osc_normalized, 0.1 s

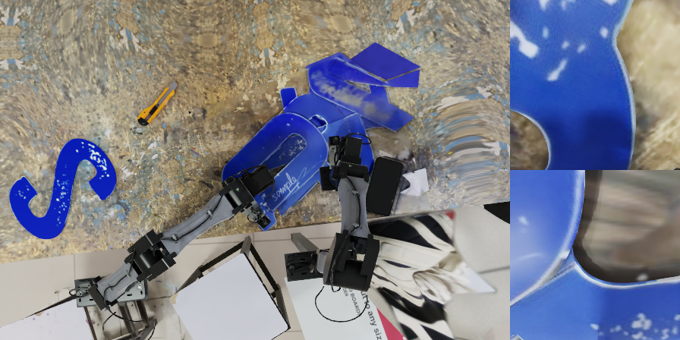R 245 -379 29, 2 1 -100, 0 -100 -1, 0. L 228 -96 35, 1 2 -100, -60 80 1, 85. Camera 211 -149 1422, 6 0 -100, -12 -99 -1

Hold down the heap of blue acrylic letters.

[-0.004, 0.002, -0.009, 0.000, 0.000, 0.000, 1.00, -0.002, -0.001, -0.009, 0.000, 0.000, 0.000, -0.87]
